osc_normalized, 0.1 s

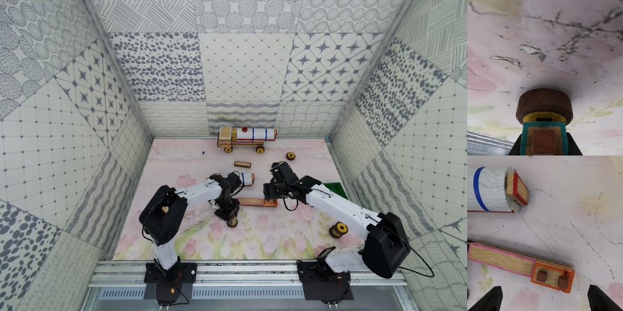R 298 -125 133, 45 17 -88, 17 -98 -10, 75. L 201 60 45, -24 -27 -93, 78 -63 -2, 31. Camera -112 59 894, 63 -1 -78, -1 -100 0

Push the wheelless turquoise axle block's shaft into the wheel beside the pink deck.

[0.000, 0.000, 0.000, 0.000, 0.000, 0.000, -0.74, -0.001, 0.005, -0.017, 0.005, -0.001, -0.001, 1.00]
